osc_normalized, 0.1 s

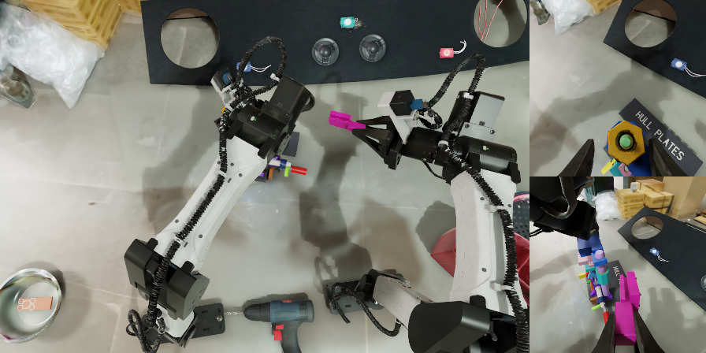R 328 -211 295, 57 74 -36, 79 -62 -1, 16. L 415 43 252, 65 39 -65, 47 -88 -6, 50. Camera 87 17 829, 30 -5 -95, -15 -99 0

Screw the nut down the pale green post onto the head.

[0.000, 0.000, 0.000, 0.000, 0.000, 0.000, 1.00, 0.007, -0.019, -0.014, 0.004, -0.011, 0.008, -0.07]
